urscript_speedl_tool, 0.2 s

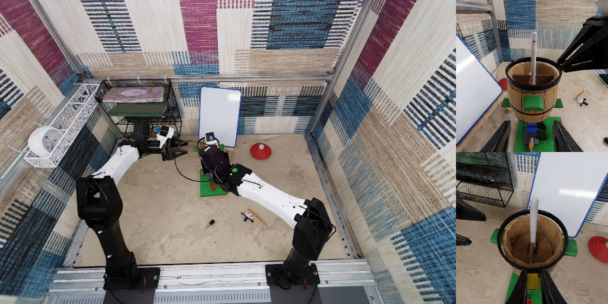R -72 635 495, -24 48 84, 96 -1 28, 11. L -191 653 546, 98 15 9, 9 1 -100, 45. Camera 902, -1 78 62, 100 1 0

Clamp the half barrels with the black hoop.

speedl(in_tool([-0.014, 0.001, 0.010, 0.00, 0.00, 0.00]), a=5) # right
rq_move(255) # right
speedl(in_tool([0.000, 0.000, 0.000, 0.00, 0.00, 0.00]), a=5) # left
rq_move(128) # left
